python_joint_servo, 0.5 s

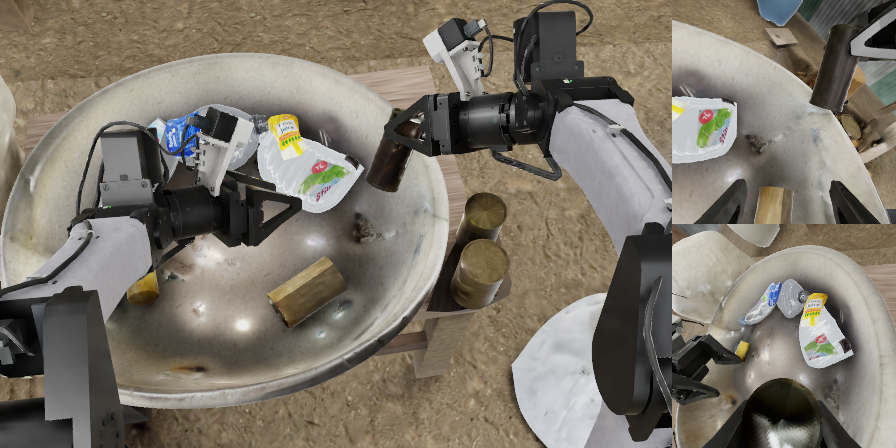R joints 4 110 87 -34 -50 -4, 451 -44 239, 29 79 -53, 51 -60 -61, 44. L joints 6 96 52 -6 59 11, 381 111 194, 41 -82 -41, -63 -58 52, 61. Camera -2 20 863, 46 3 -89, 2 -100 -2
right.servo_j([0.077, 1.925, 1.526, -0.586, -0.872, -0.064])
right.gripper.move(0.044)
left.servo_j([0.109, 1.683, 0.912, -0.105, 1.036, 0.198])
left.gripper.move(0.061)

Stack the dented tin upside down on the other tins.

right.servo_j([-0.076, 1.733, 1.371, -0.497, -0.773, -0.474])
right.gripper.move(0.034)
left.servo_j([-0.018, 1.670, 1.122, -0.716, 0.659, 0.523])
left.gripper.move(0.082)
